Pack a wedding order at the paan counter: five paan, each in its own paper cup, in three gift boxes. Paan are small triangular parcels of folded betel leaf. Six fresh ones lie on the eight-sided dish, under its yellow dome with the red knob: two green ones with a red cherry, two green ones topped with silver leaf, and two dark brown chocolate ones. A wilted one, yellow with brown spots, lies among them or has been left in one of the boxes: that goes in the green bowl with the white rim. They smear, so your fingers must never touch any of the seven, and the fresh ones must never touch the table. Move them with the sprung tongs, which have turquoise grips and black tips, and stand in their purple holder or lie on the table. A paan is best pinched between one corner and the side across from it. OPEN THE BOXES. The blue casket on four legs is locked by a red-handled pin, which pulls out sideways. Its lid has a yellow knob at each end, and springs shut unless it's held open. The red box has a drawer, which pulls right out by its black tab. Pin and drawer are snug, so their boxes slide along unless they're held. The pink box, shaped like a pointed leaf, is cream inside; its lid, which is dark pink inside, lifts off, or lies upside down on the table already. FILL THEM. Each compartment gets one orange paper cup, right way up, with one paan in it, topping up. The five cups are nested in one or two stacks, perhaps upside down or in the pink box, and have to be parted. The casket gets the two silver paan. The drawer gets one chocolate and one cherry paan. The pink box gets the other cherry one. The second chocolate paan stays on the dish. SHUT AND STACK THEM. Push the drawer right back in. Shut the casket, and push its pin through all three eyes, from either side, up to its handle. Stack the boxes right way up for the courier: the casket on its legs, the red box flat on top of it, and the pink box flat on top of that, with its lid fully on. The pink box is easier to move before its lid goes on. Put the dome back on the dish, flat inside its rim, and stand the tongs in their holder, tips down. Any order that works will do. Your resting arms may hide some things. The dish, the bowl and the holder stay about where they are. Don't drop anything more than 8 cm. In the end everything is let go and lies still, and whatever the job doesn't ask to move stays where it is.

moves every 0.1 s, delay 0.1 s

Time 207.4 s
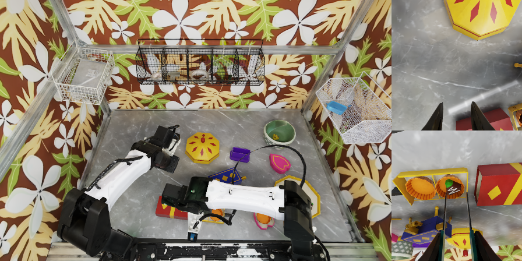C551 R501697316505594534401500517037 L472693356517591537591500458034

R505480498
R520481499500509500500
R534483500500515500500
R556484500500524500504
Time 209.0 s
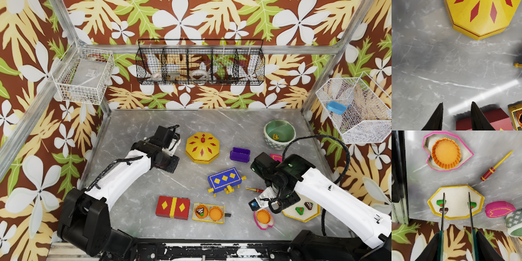C551 R578686317533593515467497594041 L472693356517591537591500458034

R573520503500525499500
R555524504501518499500
R538526505501511500500
R517526504500502500500
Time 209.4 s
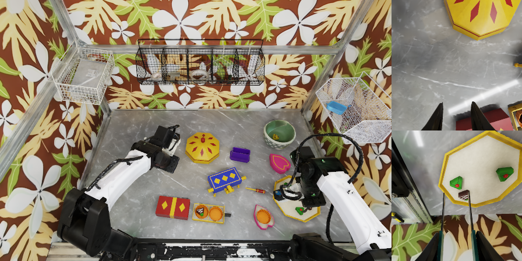C551 R602691315537593501501498600041 L472693356517591537591500458034

R507525501
R501518501
R499512501
R499506503
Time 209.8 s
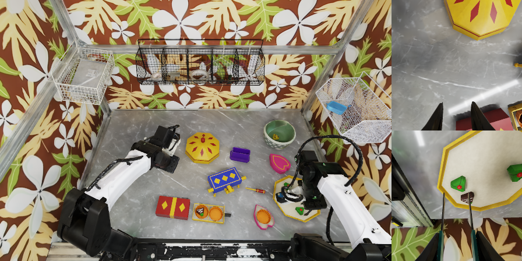C551 R605696315537593499503500600041 L472693356517591537591500458034

R499506502
R499506500
R499506500
R499505500
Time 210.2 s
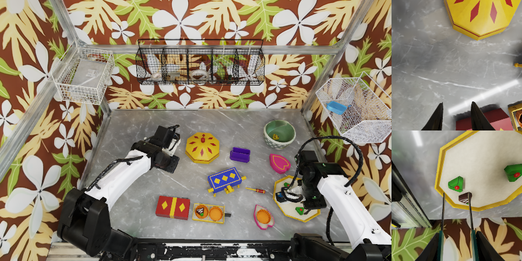C551 R605697316537593501502498600041 L472693356517591537591500458034

R499503500
hold
hold
hold
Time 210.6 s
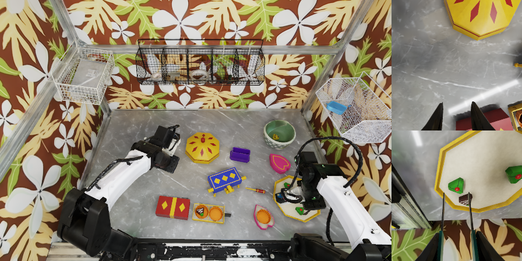C551 R605698316537593501502498600041 L472693356517591537591500458034

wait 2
R500504501
R500508502
R500512502
R500513502
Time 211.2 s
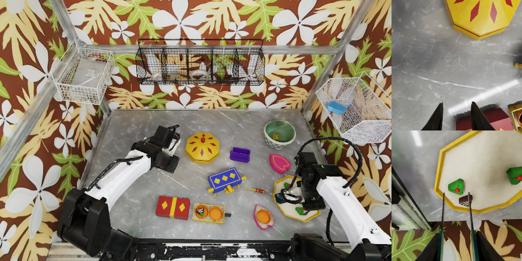C551 R605699316537593501502498600041 L472693356517591537591500458034

R500513501
R500513500
R500509500
R500504501
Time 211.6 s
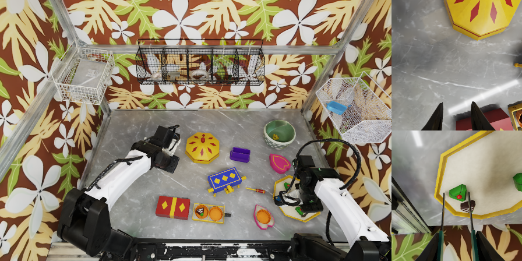C551 R605703315537593500502499600041 L472693356517591537591500458034

R500501503
R500500502
R500500502499500500495
R500500501499500500495
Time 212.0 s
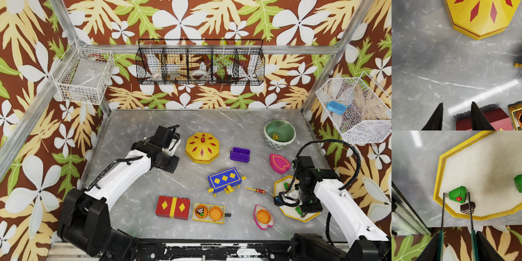C551 R605704315537593501502498600041 L472693356517591537591500458034

R500500501499500500492
R500499501500500500492
R500499501500500500492
R500499501500500500492
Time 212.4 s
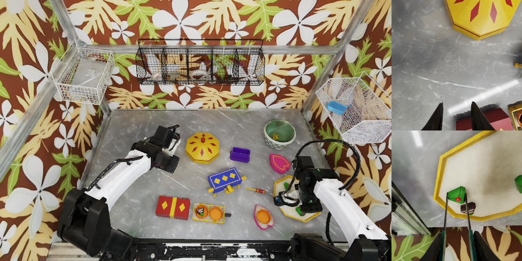C551 R605704315537593500502499600035 L472693356517591537591500458034

R500499501500500500495
R500499501500500500495
R500499501500500500506
hold
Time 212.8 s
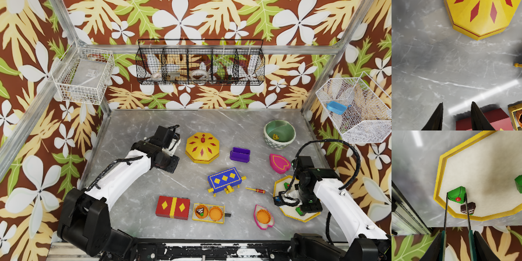C551 R605704315537593500502499600035 L472693356517591537591500458034

hold
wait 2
R500494501
R500488502502500500500
R500486500
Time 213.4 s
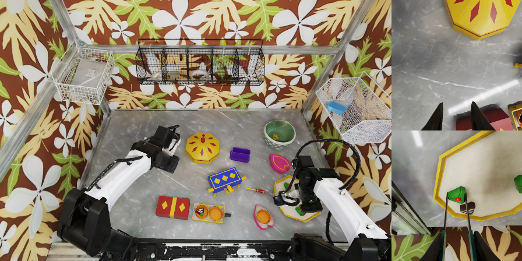C551 R605704316537593501502499600035 L472693356517591537591500458034

R500487496
R500487493498500500500
R500486492497500500500
R500481492497501500500
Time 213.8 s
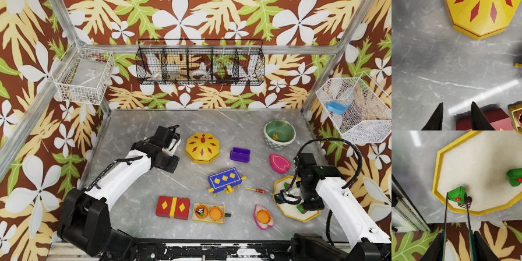C551 R605700316537593502502497600035 L472693356517591537591500458034

R500478491497501500500
R485479491497495500500
R470482491497489500500
R455485491497482500500
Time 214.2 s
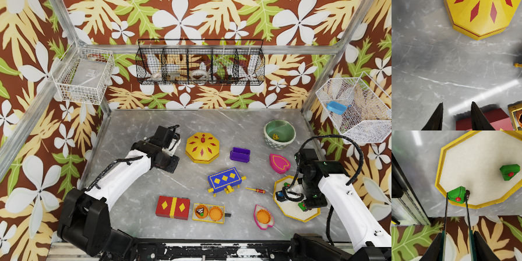C551 R602693316537593503496498600035 L472693356517591537591500458034

R449486491499480499500
R444489492500479500500
R442493493500478500500
R441496493500478500500
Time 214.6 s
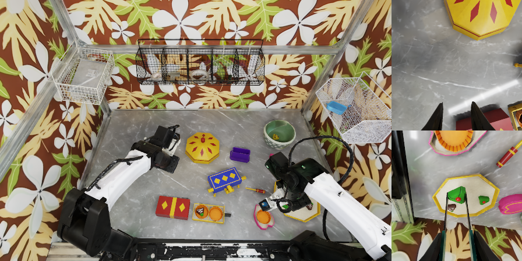C551 R583689316534593514464499593035 L472693356517591537591500458034

R440497495501477500500
R439498496501477500500
R438499498501476501500
R436500499502475502500
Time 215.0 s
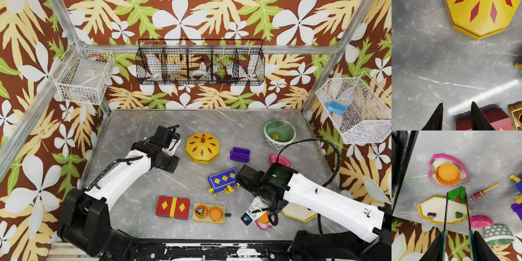C551 R561688314529593523436500577035 L472693356517591537591500458034

R434501500502473502500
R433503500502471502500
R432505501502470502500
R434509501502470502500
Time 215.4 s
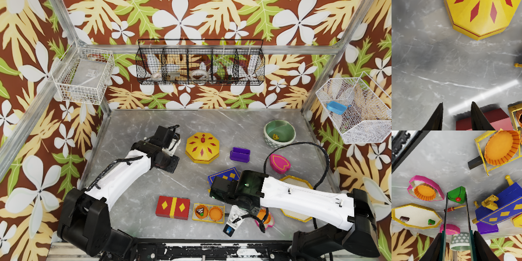C551 R539689313519593530416500555035 L472693356517591537591500458034

R434513502502470501500
R450512502502477501500
R464511502502483500500
R482505503502490500500
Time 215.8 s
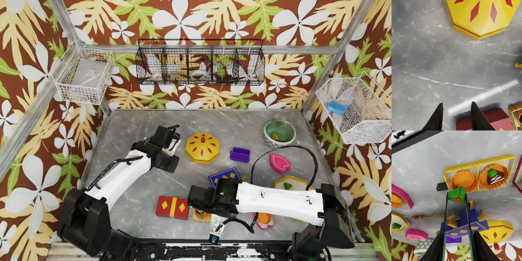C551 R521694312510594533404500529035 L472693356517591537591500458034

R491500503502495500500
R495499504502497500500
R497499503
R498500503
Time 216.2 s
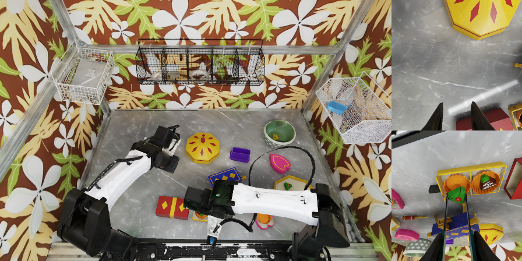C551 R518695312508594534403500524035 L472693356517591537591500458034

R498500503
R498500502
R499500502
hold
